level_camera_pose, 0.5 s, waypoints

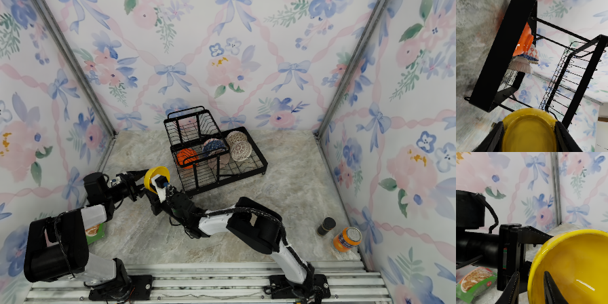R -277 711 410, -82 -1 58, 57 19 80, 26. L -306 741 478, 70 20 69, -12 -92 39, 51. Camera 895, 1 77 64, 100 -2 0
R431678353418499558557519580026 L424685370570520569488408539051

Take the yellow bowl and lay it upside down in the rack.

R438677348418500558557519580027 L424685369570520569488408538010
